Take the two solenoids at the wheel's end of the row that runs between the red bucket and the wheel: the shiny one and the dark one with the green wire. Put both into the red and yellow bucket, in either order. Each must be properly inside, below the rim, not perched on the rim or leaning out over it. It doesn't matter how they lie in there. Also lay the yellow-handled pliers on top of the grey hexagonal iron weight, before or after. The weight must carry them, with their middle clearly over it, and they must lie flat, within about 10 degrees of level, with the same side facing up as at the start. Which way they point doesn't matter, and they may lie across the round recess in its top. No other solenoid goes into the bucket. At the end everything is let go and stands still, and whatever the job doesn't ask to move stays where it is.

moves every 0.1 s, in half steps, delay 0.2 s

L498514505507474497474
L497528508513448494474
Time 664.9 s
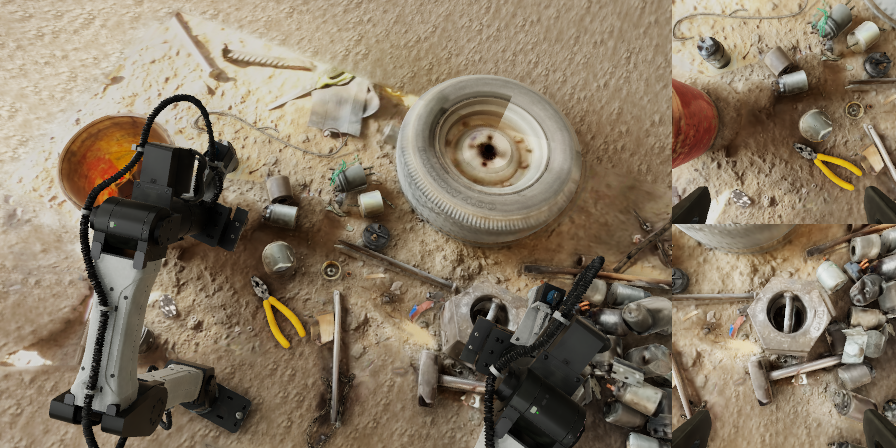C566 R565690283520589541590499457094 L448688336517586548590506457094

L507558488517424490486
L512568474525410486500
L520588458527402483500
L523600454528396480500
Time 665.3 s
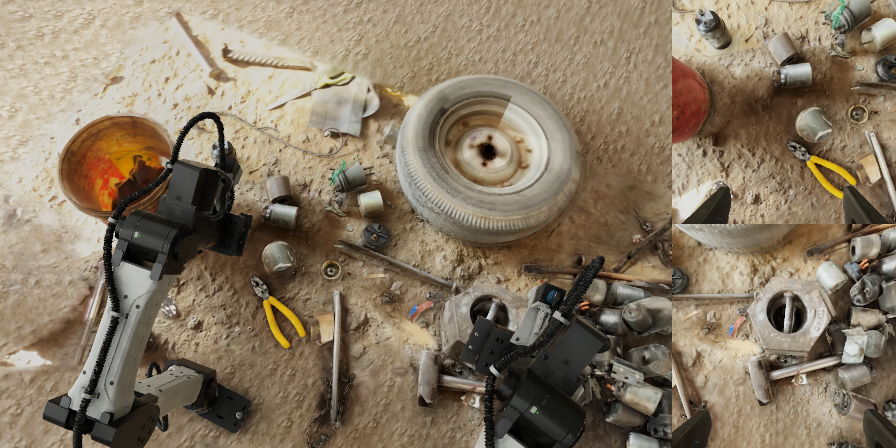C566 R565690283520589541590499457094 L452701331507587548597505477069

L531612453526396479500
L535616453525396477500
L538620449523400483500
L542630447518406487500
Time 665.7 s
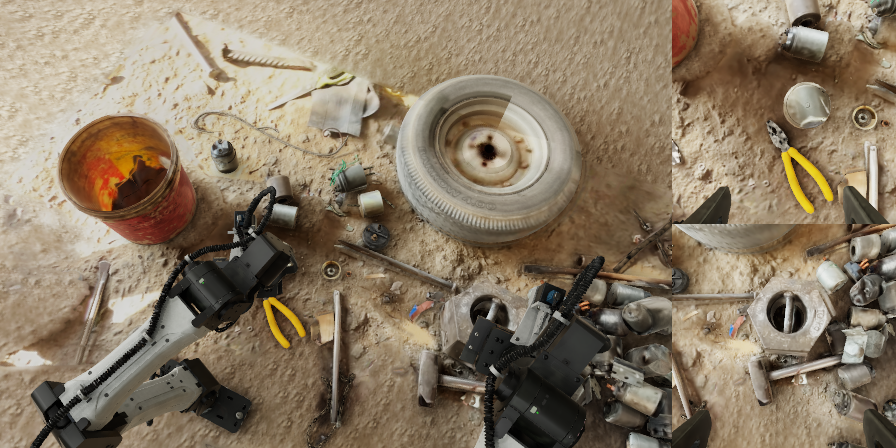C566 R565690283520589541590499457094 L462723317491586550599502514069

L534620451517420494500
L524604458515432500500
L512572470513454505500
L503552479512472512500
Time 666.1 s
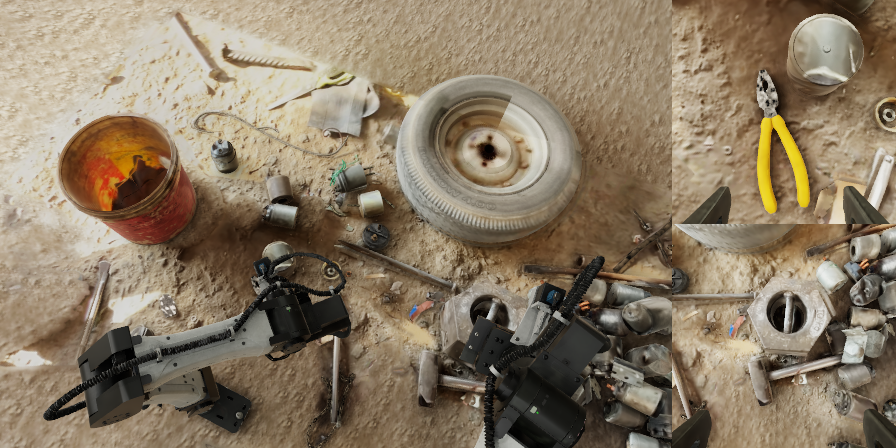C566 R565690283520589541590499457094 L471743307476586545590502544069

L491524491510484511500
L483508497507492510500
L479496503506494508500
L477494502505498511500
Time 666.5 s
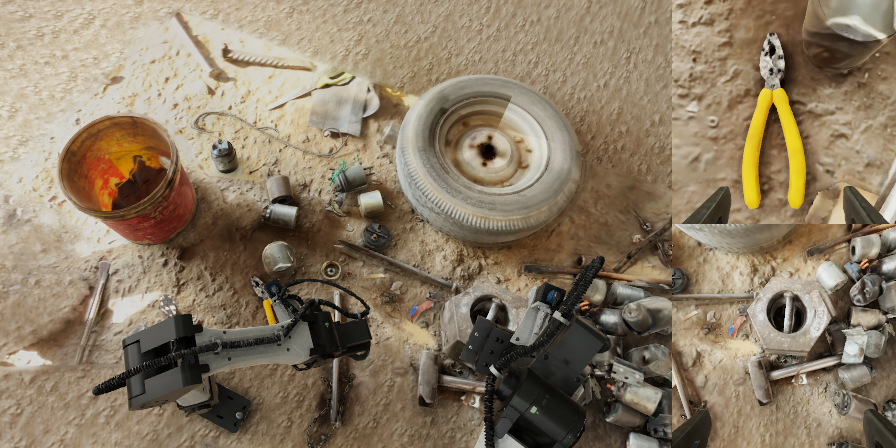C566 R565690283520589541590499457094 L475753303468584543583502556069

L477492502503498512500
L475492503504500514500
L477494502504500514500
L477494502504500514500
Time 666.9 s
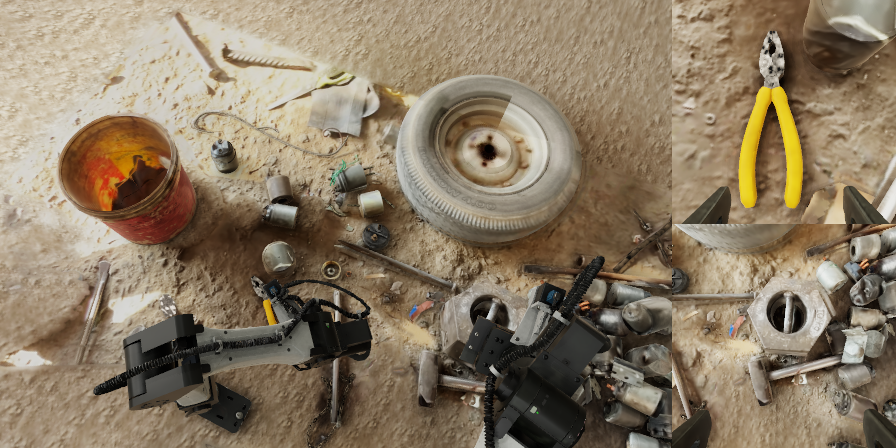C566 R565690283520589541590499457094 L475753303469585543582500558069

L478494501501500513500
L485496500500502509500
L491498500501502506500
L496500500
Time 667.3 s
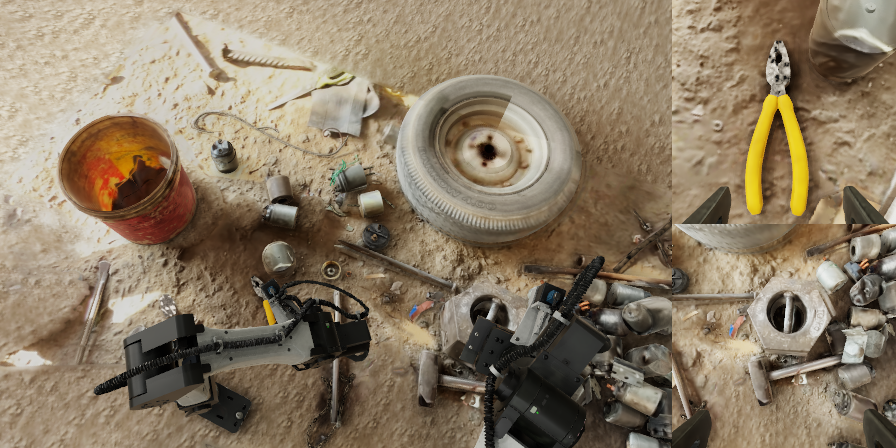C566 R565690283520589541590499457094 L473752304465582545581503558069

hold
hold
hold
hold
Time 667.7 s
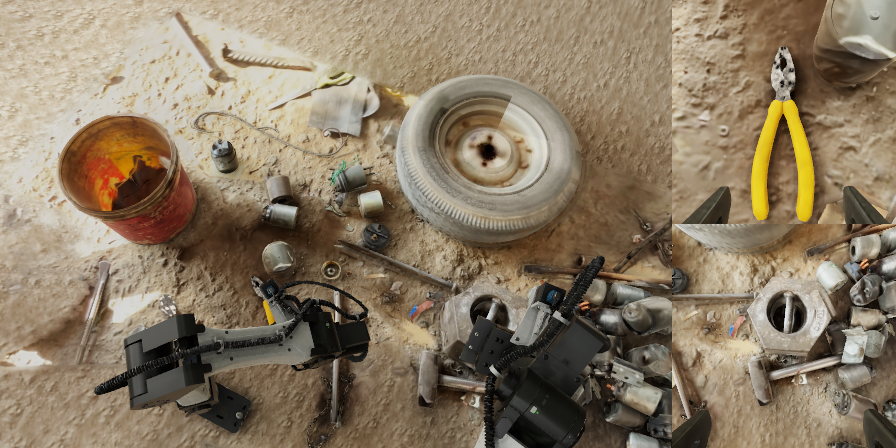C566 R565690283520589541590499457094 L472752304464582545581504558069

L505512511500504496500
L507524523501506493500
L500538538502508490500
L501544550503506488500
L497546554505504487500
L499542554507504486500
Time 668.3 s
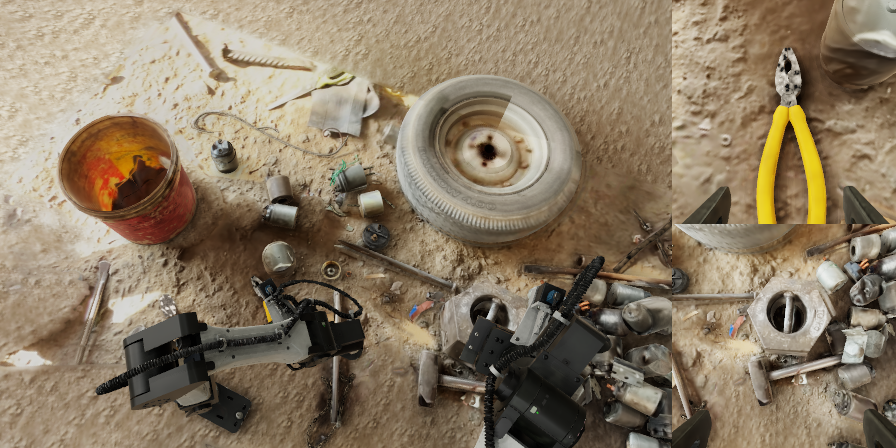C566 R565690283520589541590499457094 L468757306462581544582508556069

L500536548507504486500
L504530542507502486500
L512524536507502486500
L514520531507502488500
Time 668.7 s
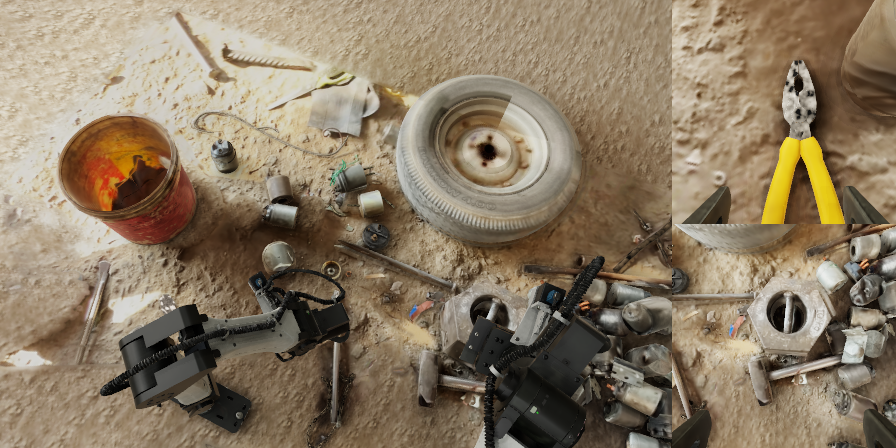C566 R565690283520589541590499457094 L462764311461581543582509557069

L514520529506502489500
L511518528507502490500
L508516527505500491500
L508512523505500491500
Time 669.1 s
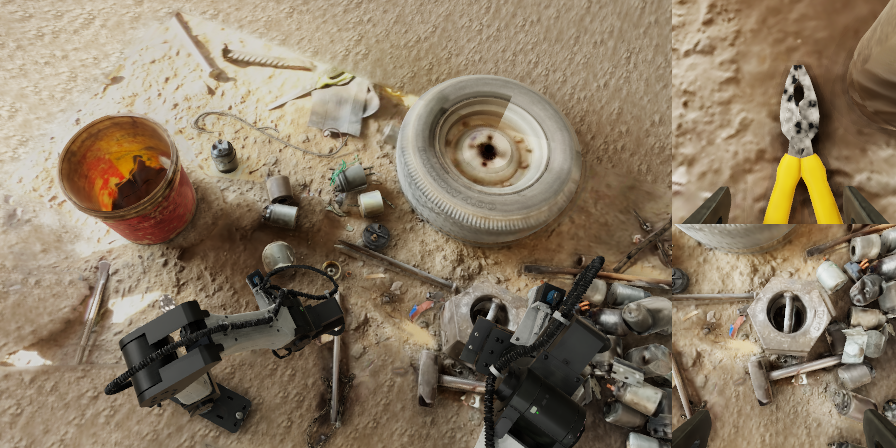C566 R565690283520589541590499457094 L461767313462582544582508556069

L512508521505500491500
L515504517505500491500
L517502517505500491500
L517500517505500491500
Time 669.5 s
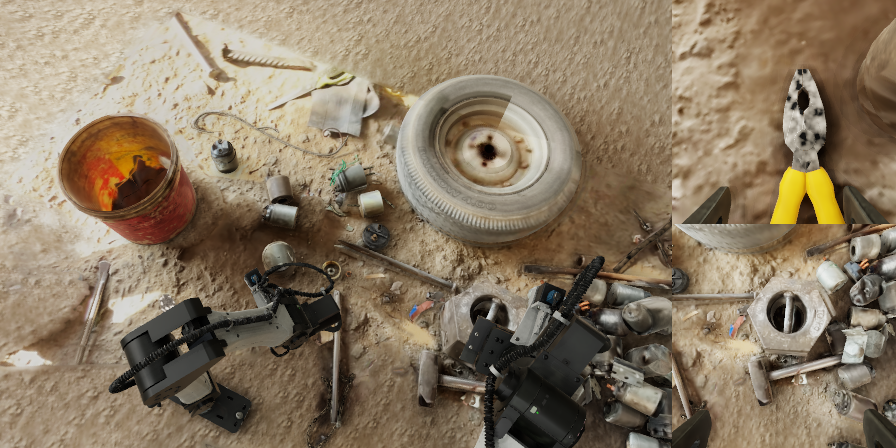C566 R565690283520589541590499457094 L460769313462582543582509556069

L517500517507500490500
L517500517507498490500
L514500516505498491500
L510500511504500494500
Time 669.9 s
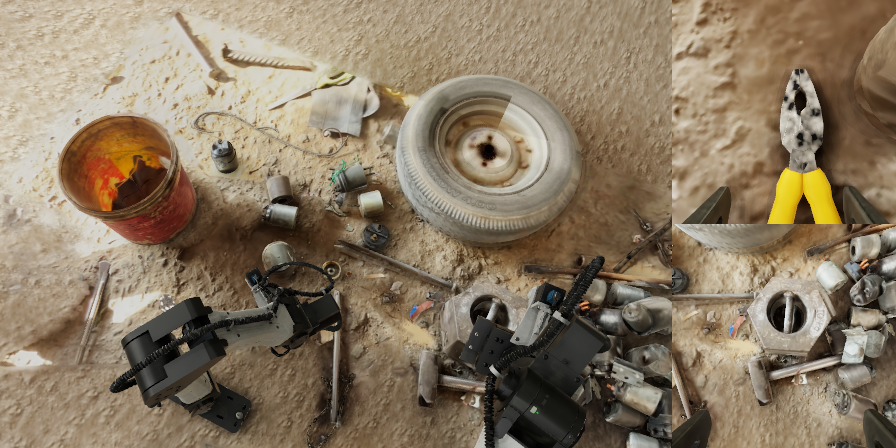C566 R565690283520589541590499457094 L460769314462582544582508556069

L508500507
L506498504
hold
hold
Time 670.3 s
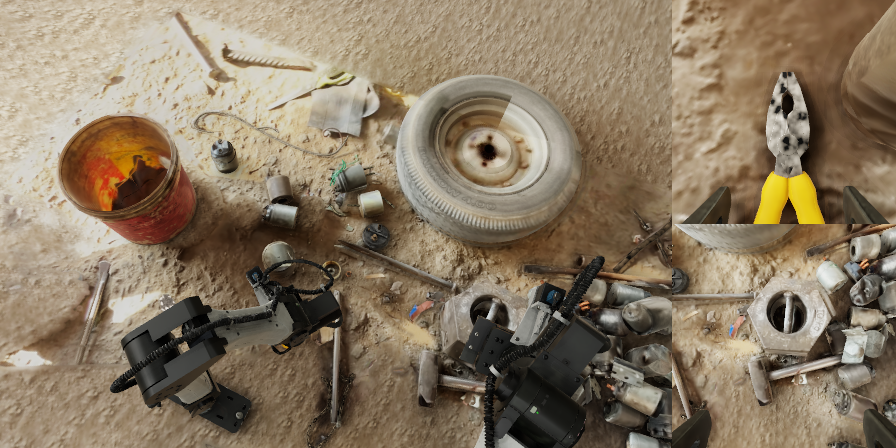C566 R565690283520589541590499457094 L462769316465582545582504557069

L500498500500500500460
L500498500500500500460
L500498500500500500460
L499498498500500500460
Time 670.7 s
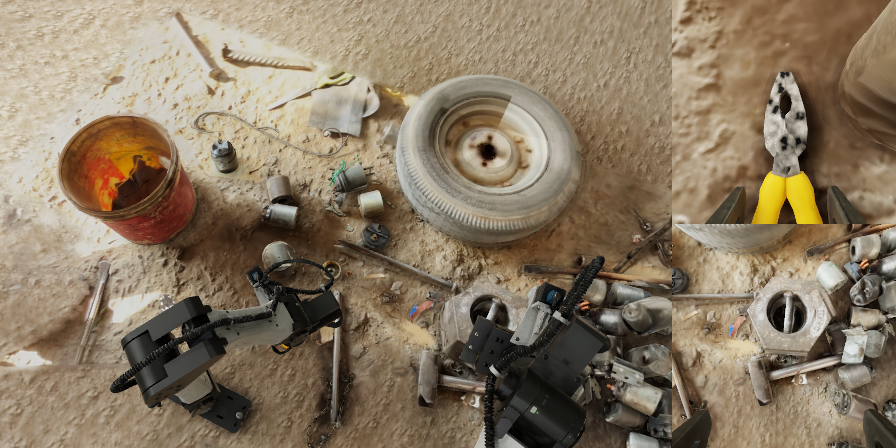C566 R565690283520589541590499457094 L462769316465582545582504557042

L499498498500500500460
L499498498500498500460
hold
hold
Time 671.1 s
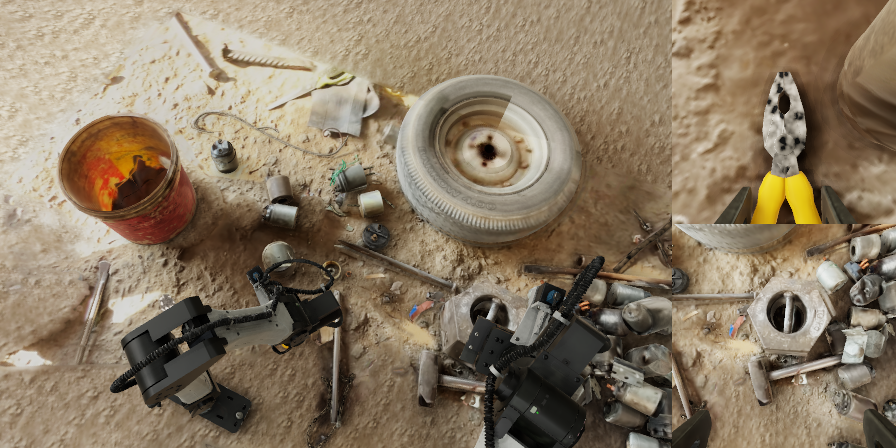C566 R565690283520589541590499457094 L462769316465582545582504556042

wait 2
R506500495500504500500 L484478485496498506490
R512500492500506500500 L467458471492496515490
R530500479500514500500 L463422462492496515490
R546500465500522500500 L467390462494496511490
R557500456500528500500 L476366463496498506490
R554500455500528500500 L474358459497498508490
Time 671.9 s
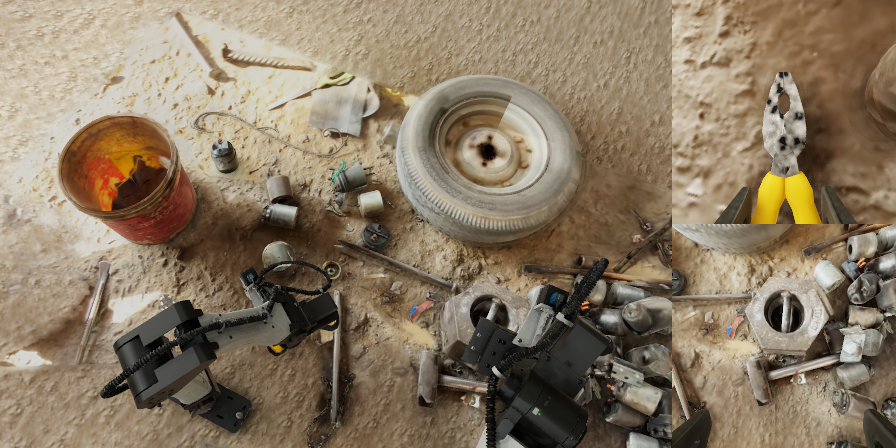C566 R569690281523589540588499452094 L458762312460581542581510558042

R549500453500528500500 L488358459496506506490
R548500451500528500500 L504360461496512506490
R547500449500528500500 L563382470498534501490
R546500448500528500500 L616404479498550496490
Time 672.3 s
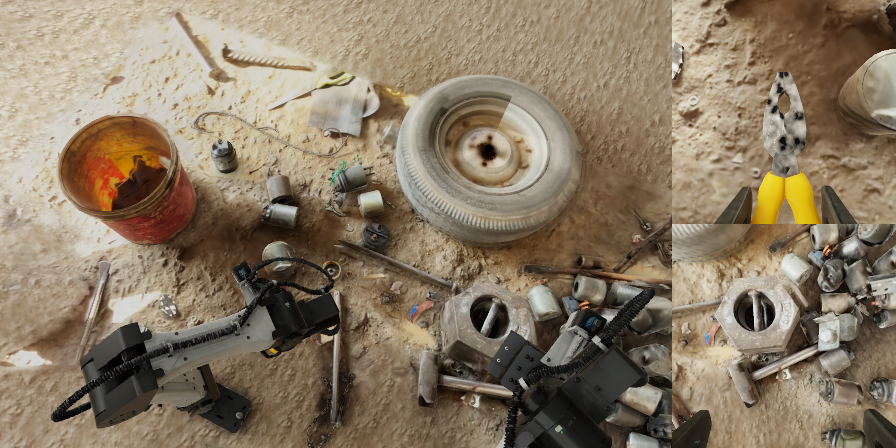C566 R577690274529589536579499439094 L460740308463581545583507555042

R543500445500528500500 L658446488498566496490
R542500443500528500500 L682478497498576501490
R539500442500528500500 L689496498499580503490
R536500441500528500500 L703496500501584497490
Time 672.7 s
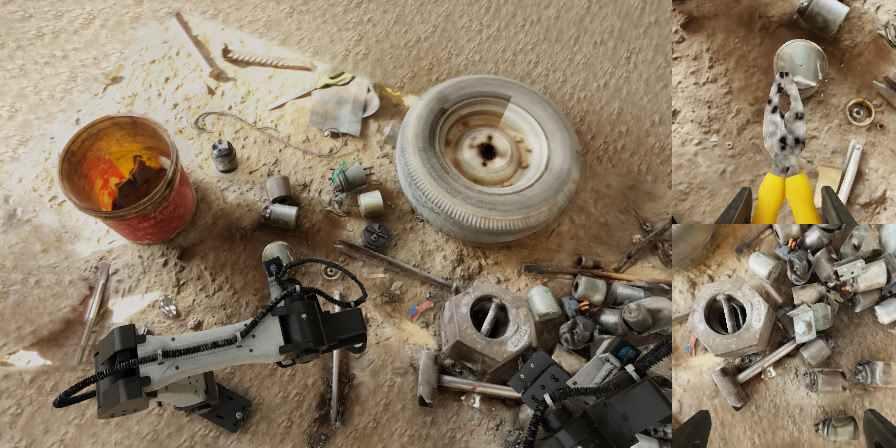C566 R583690266533589532570499429094 L478729306478582553594504534042

R528500452500522500500 L711490499501586493490
R519500465500516500500 L714488495500586491490
R511500482500508500500 L715488492498586492490
R507500490 L718488489498588490490
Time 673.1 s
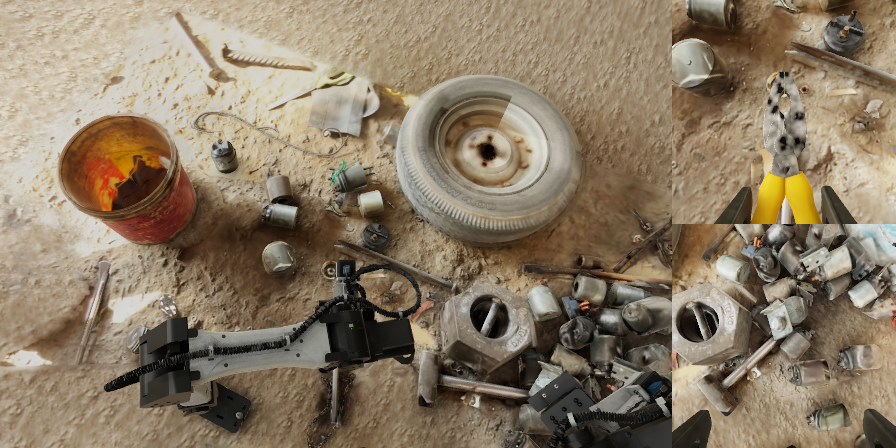C566 R588690258537589527559499419094 L503731307495582557599509495042

R504500494 L716490485498588490490
R504500494 L714488482497590488490
R504500494 L712488481495588489490
R502500495 L711486479494586487490
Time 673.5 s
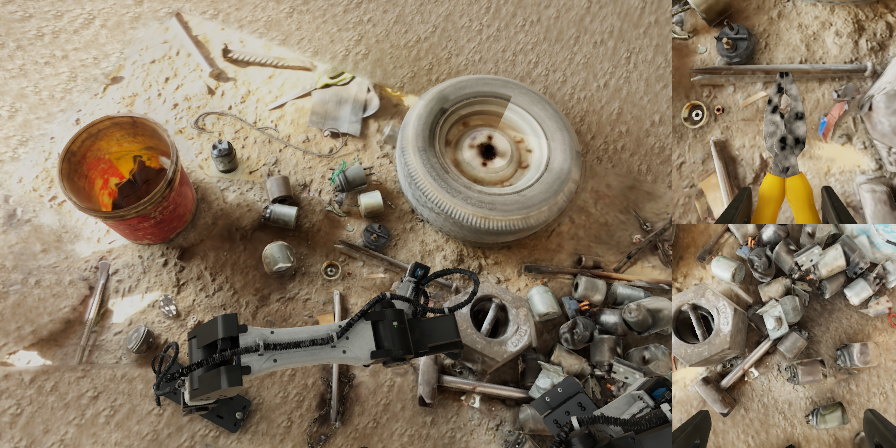C566 R589690257538589526558499418094 L533733307515585551588513454042

L691484484493576486490
L669482483494568487490
L635476492497550484490
L615468501499534478490
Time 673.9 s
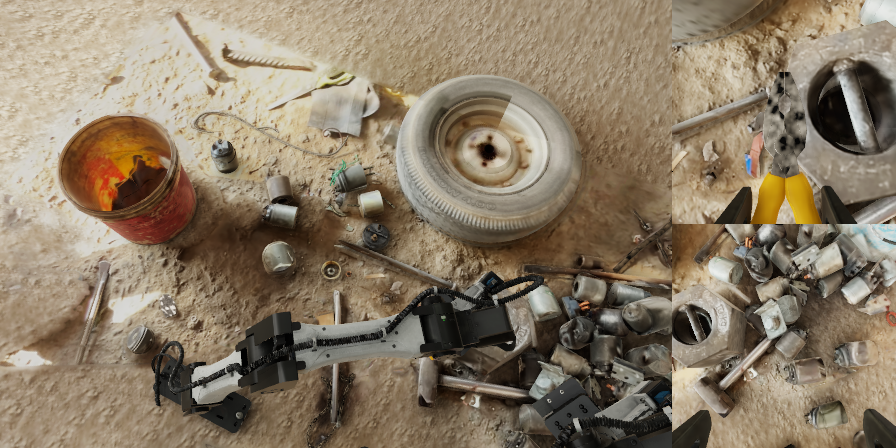C566 R589690256538589526557499418094 L561735306531586540566511426042

L574470503498520481490
L547472502497514484490
L528476498496510486490
L525476497496510486490
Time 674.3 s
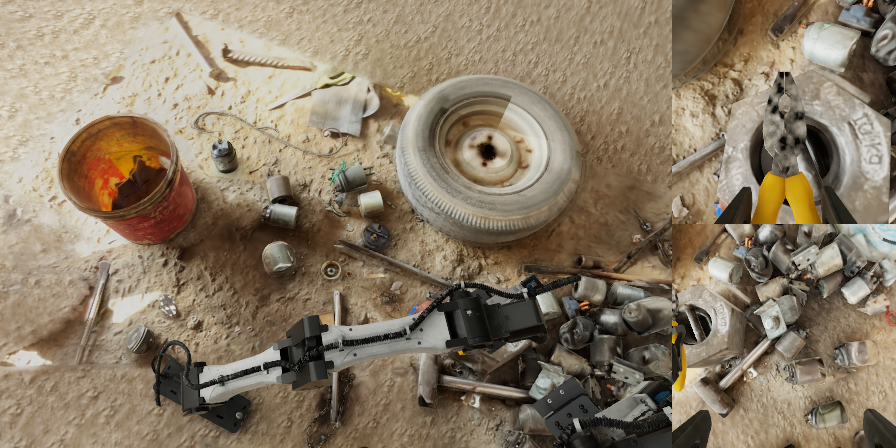C566 R589690256538589526557499418094 L572734307538585537558509419042

L532474498496508482490
L535470499497508479490
L536470501499506478490
L534472502500504480490
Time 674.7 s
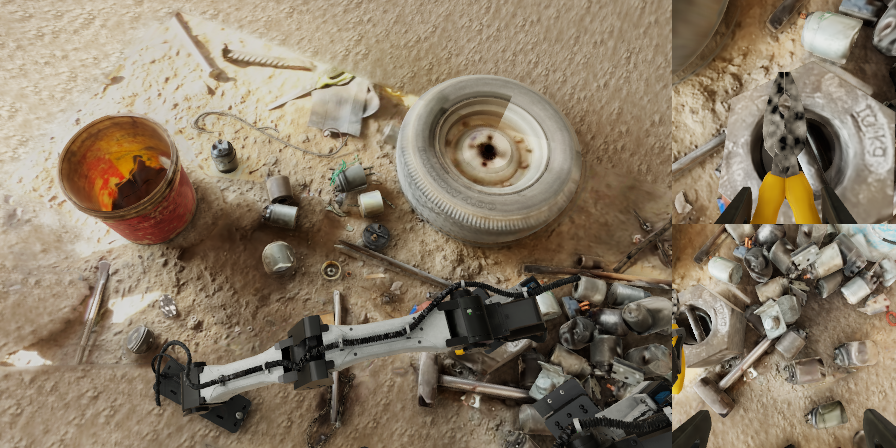C566 R589690256538589526557499418094 L571735306537586534556509418042

L527474501501502484490
L518478500501502488490
L512482501500500491490
L507484501501500493490
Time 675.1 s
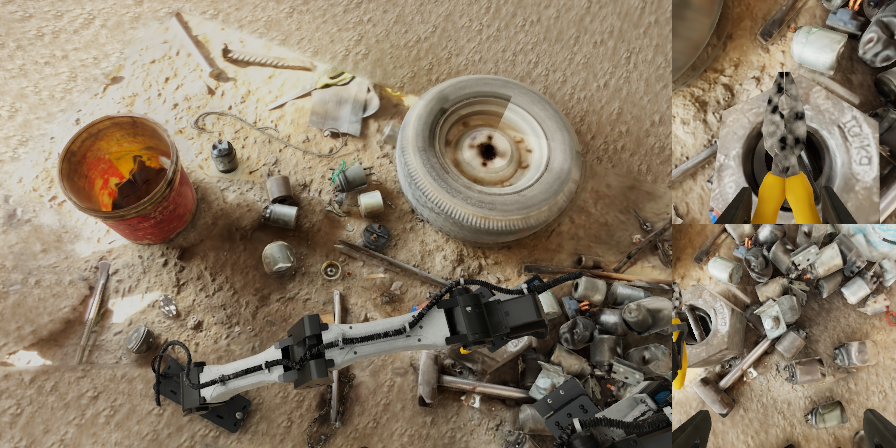C566 R589690256538589526557499418094 L575734306542584533555505417042

L503488501
L498490501
L496494500
L493492499
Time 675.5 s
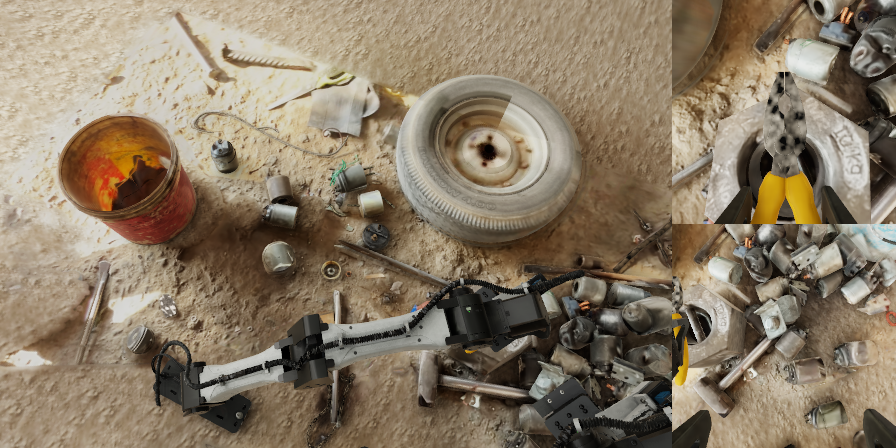C566 R589690256538589526557499418094 L576733307545583533555504417042

L493488499
L493490499
L494488501
L498488501
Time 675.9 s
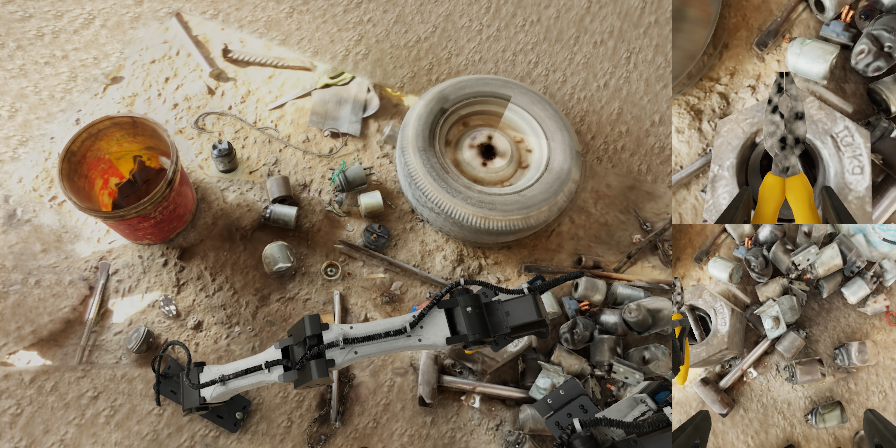C566 R589690256538589526557499418094 L576734307544583533555504417042

L500490500
L500494500
L500494500
L500496500
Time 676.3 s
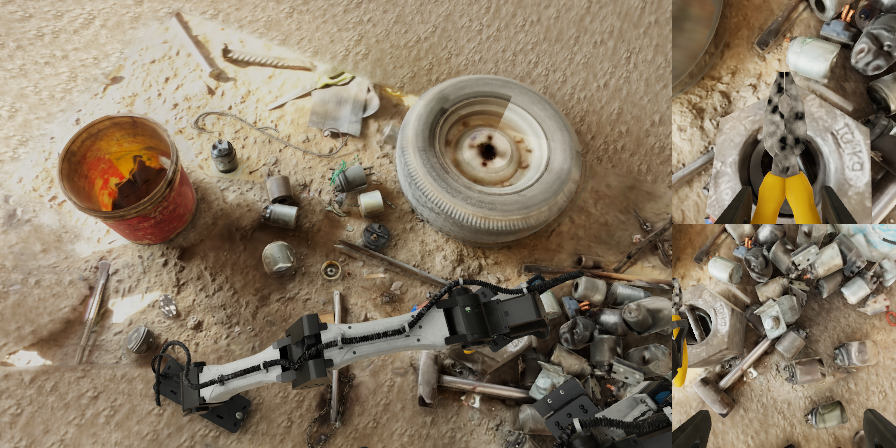C566 R589690256538589526557500418094 L576733306545583533555504417042

L500496500
L501496502
hold
hold
L500496500
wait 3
L508508503
L518518505501500497490
L527540510
L532580512501500502490
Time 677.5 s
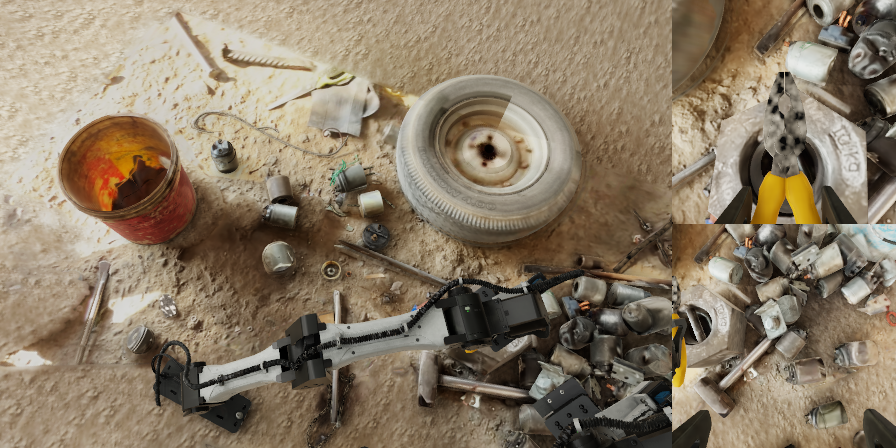C566 R589690256538589526557500418094 L577729307548581534555502417042

L529596511
L529614511499500507490
L512620507498500514490
L505604506498500514490
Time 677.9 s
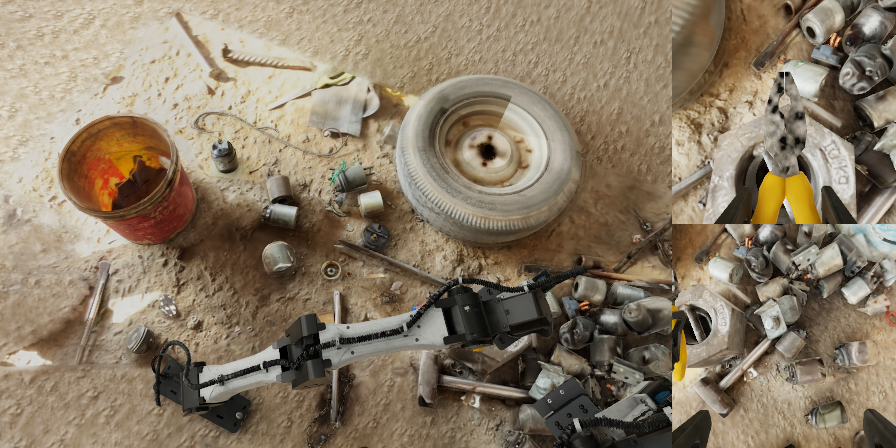C566 R589690256538589526557500418094 L579732307549580534555502417042

L503596507499500512490
L503586505499500512490
L503572505498500510490
L507554506499500507490
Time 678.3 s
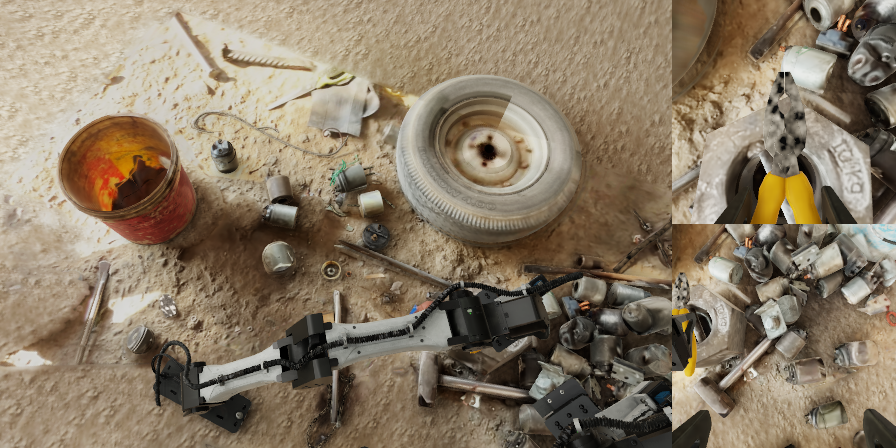C566 R589690256538589526557500418094 L579738307547582534555503417042

L505554506499500507539
L507554506499500507539
L504554505499500507533
L496558502499500512500
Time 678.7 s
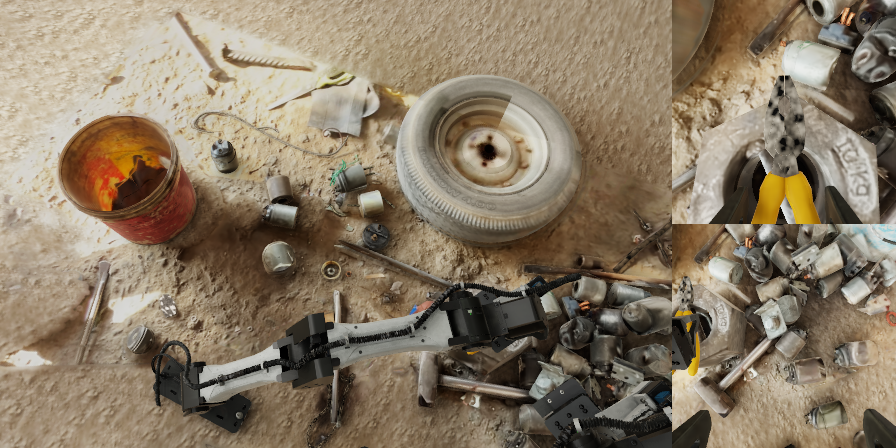C566 R589690256538589526557500418094 L580738308548581534555502417062

L490562498498500514500
L488556497498500514500
L488542497499500512500
L490524498499500507500
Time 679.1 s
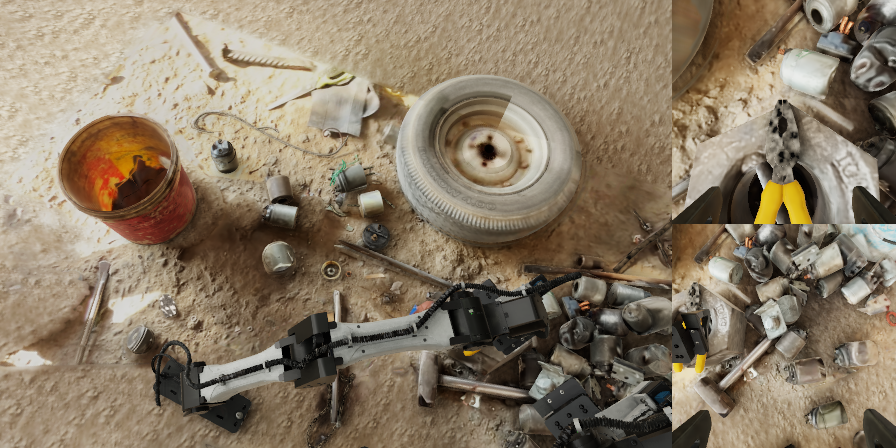C566 R589690256538589526557500418094 L581740308548581534555502417080

L493510499
L495502498
L497498499
L497494499
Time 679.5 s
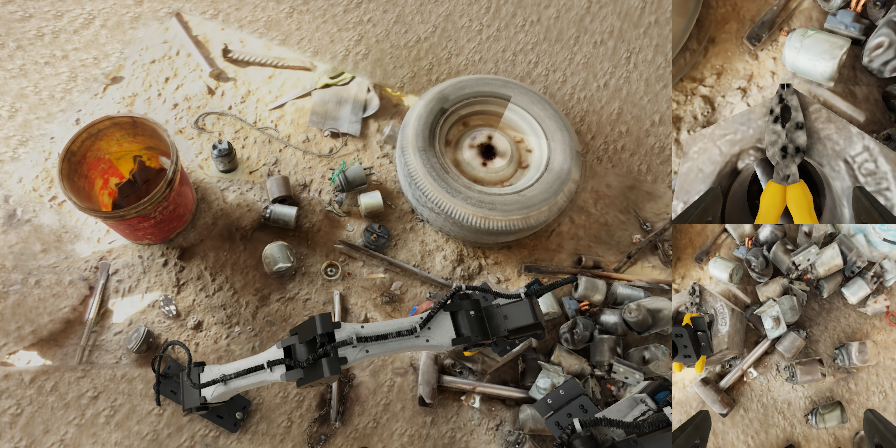C566 R589690256538589526557500418094 L580745308545583534555503417080

L500492500
L500492500
L500490500
L500492500
L500492500
L500492500
L500492500
L500492500
L488472493501502502500
L475450483500502504500
L455414488501508502500
L436376495502516499500
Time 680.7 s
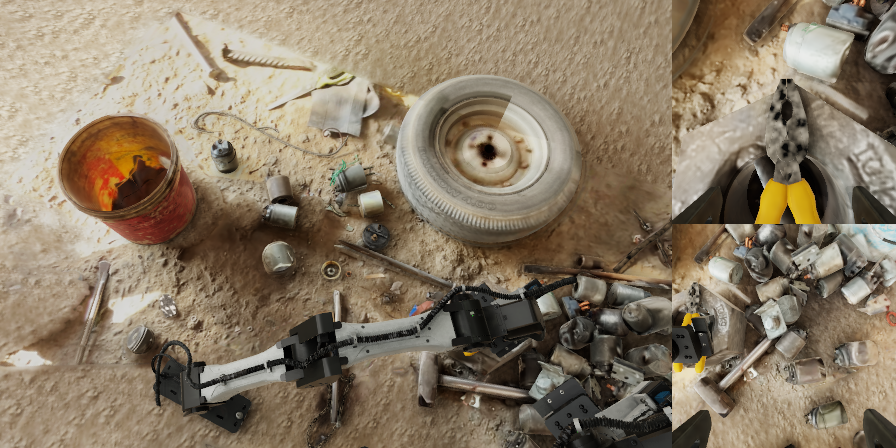C566 R589690256538589526557500418094 L579746308544583533555504417080

L410384533503522496492
L396410575502526495492
L380460607500526500495
L385490618499526503500
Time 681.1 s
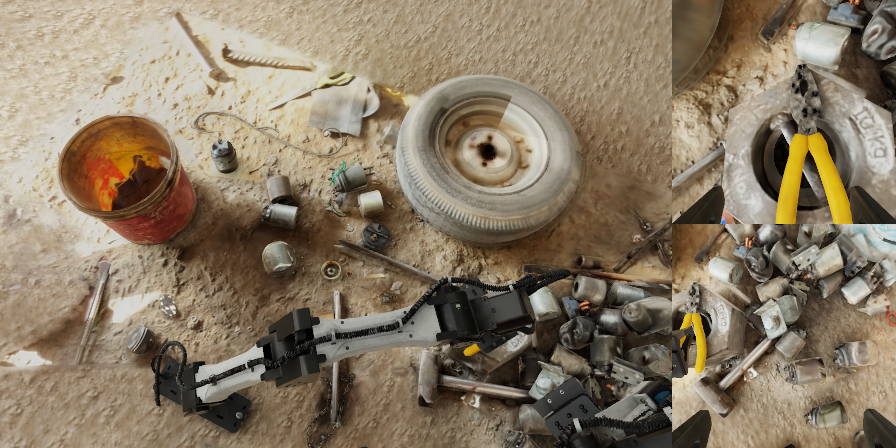C566 R589690256538589526557500418094 L565732312544584532549507413073

L390502604499530503500
L396496590499534503500
L401486586499536498500
L401478590501536497500
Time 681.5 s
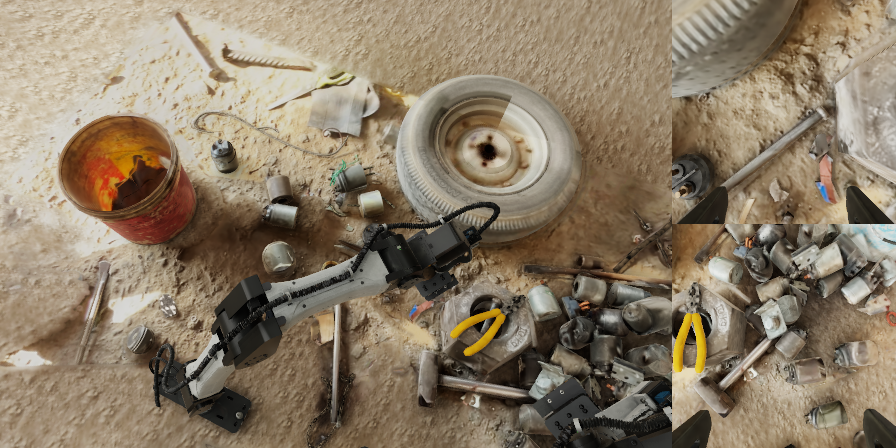C566 R589690256538589526557500418094 L541736335537588530545511411073

L397480592501536497500
L394486589499536498500
L396492590500532500500
L398498589498530501500
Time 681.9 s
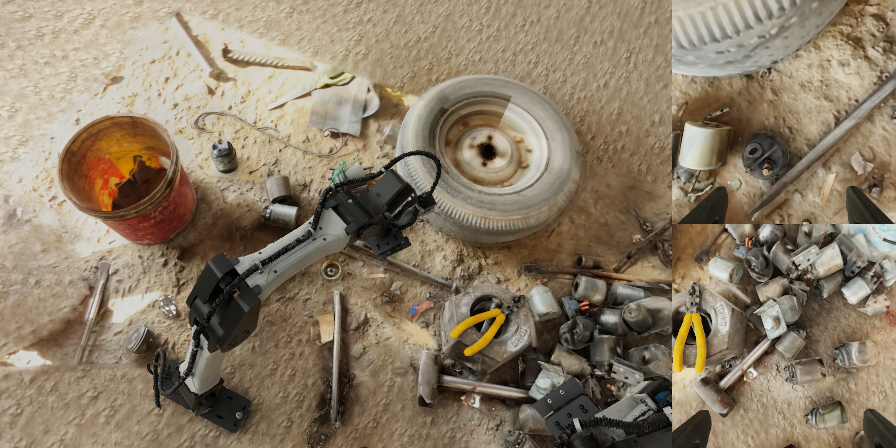C566 R589690256538589526557500418094 L524736354537588528538514408072

L433520584497524499500
L469544581496518497500
L504574542490514498500
L522580514486510498500
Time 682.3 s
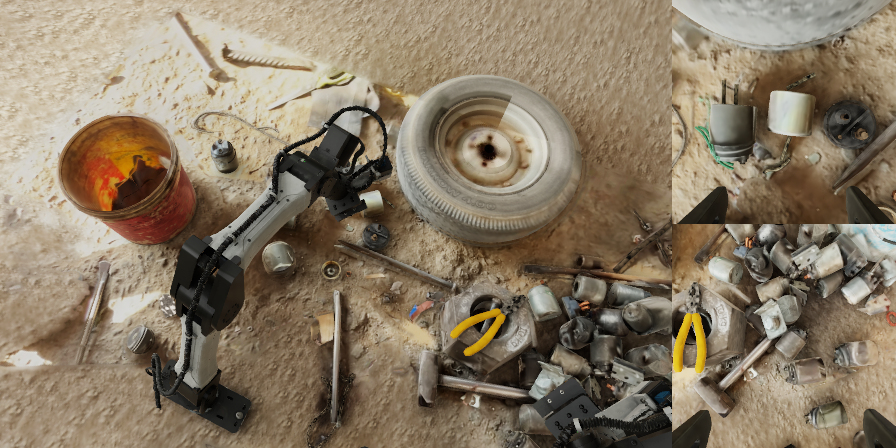C566 R589690256538589526557500418094 L505736374537588531533519408072

L534546497489510492500
L533518496493508490500
L532506492495508489500
L529508491493508490500
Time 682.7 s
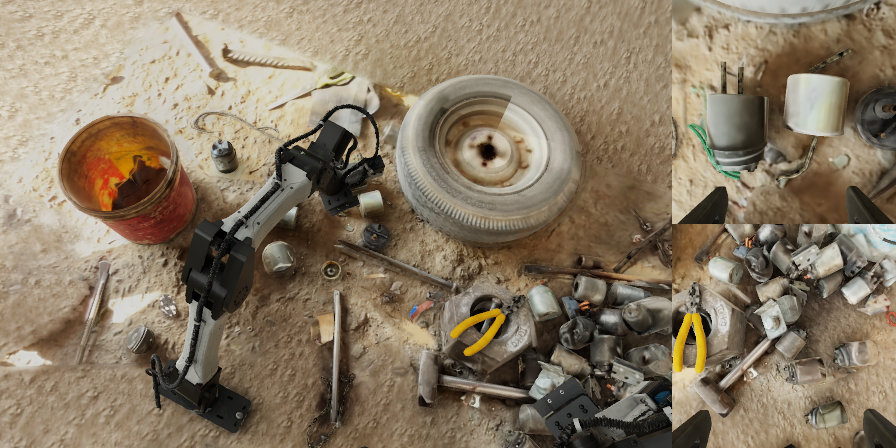C566 R589690256538589526557500418094 L503746378534590527532517407072

L528508489493508490500
L527508487491508491500
L524508491492508493500
L519504493496506495500
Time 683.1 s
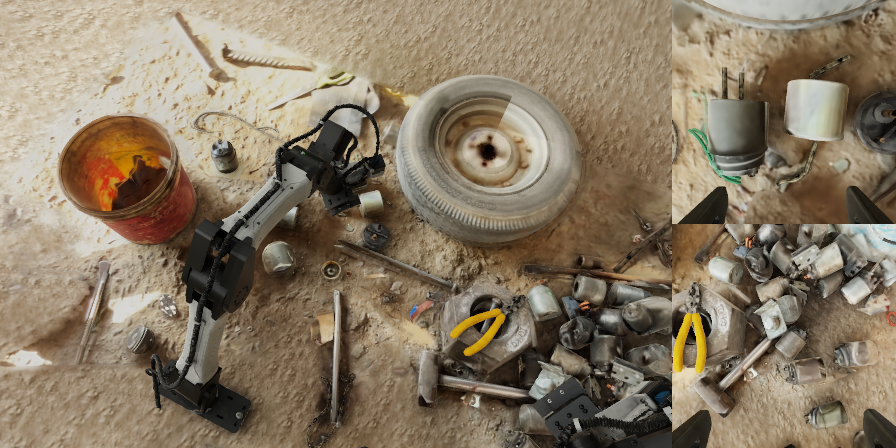C566 R589690256538589526557500418094 L504746378536589527531516406072

L511498495
L503494496
L499494498
L498494501
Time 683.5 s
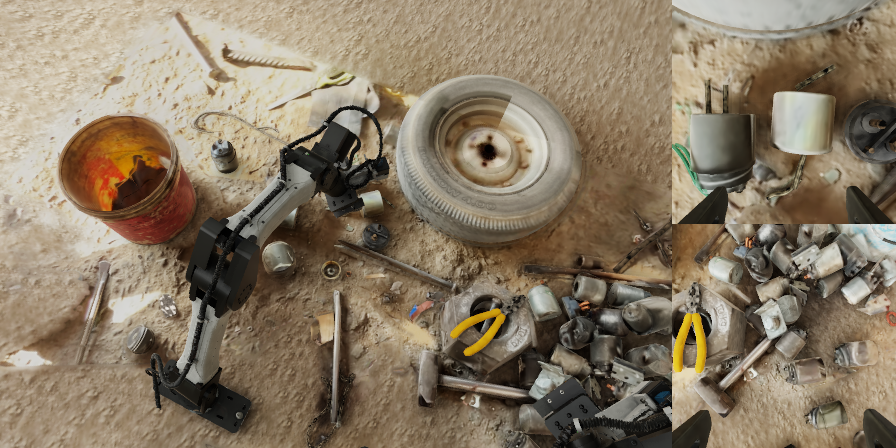C566 R589690256538589526557500418094 L507748377539589523529512405072

L498496501
L496496500
L495500498
L495500498
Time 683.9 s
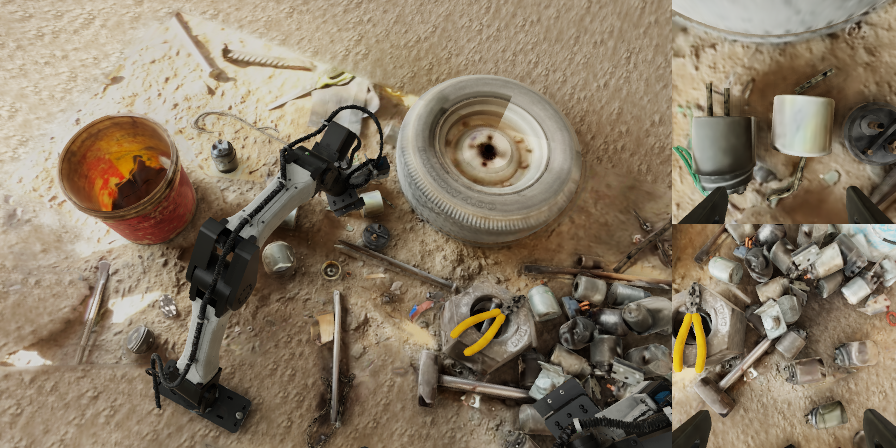C566 R589690256538589526557500418094 L507747378539589524529513405072

L496500497
L496500497
L495500498
L495500498
L510508498499504498500
L526516499499510494500
L537528498498512492500
L548542500498514490500
L547548507500510491500
L542546514503506492500
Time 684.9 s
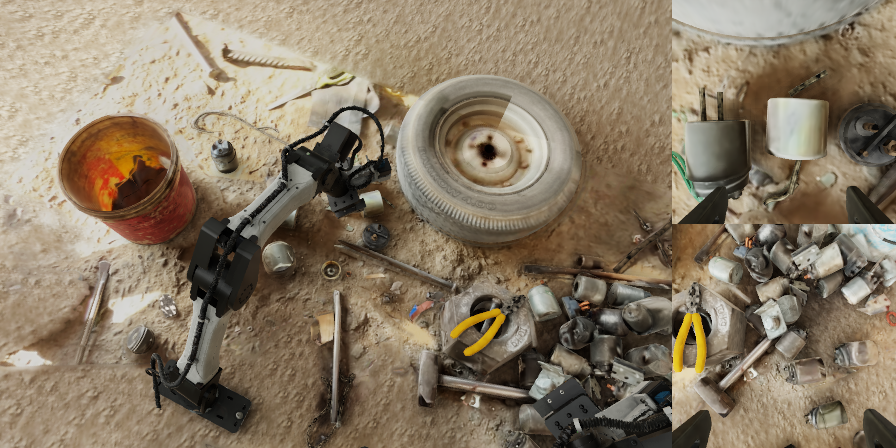C566 R589690256538589526557500418094 L509749376541589521525511404072

L537538518503504492500
L534536521503502492500
L534540521504502494500
L535540519504500494500
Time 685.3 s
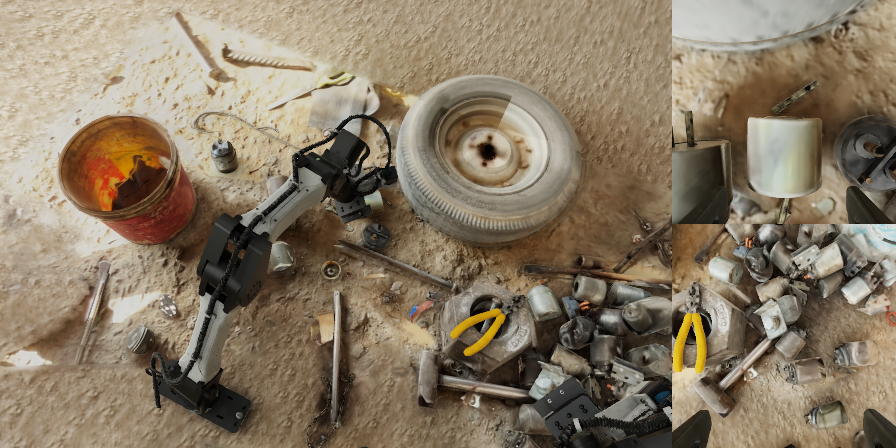C566 R589690256538589526557500418094 L513755377542589519523510403072

L533536513504500494500
L530530512502500495500
L522520514502500495500
L518514514
